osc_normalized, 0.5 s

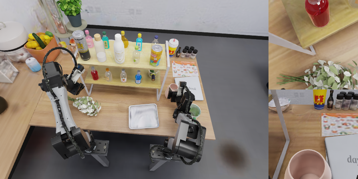R 363 -279 146, 95 3 -30, 4 -100 1, 92. L 266 305 263, 61 -10 -78, -41 -89 -21, 61. Camera -193 -22 932, 56 2 -83, 7 -100 3

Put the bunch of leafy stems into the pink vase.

[-0.078, -0.264, 0.190, -0.059, 0.116, 0.376, -1.00, -0.027, 0.145, -0.185, 0.205, 0.271, -0.423, -0.29]
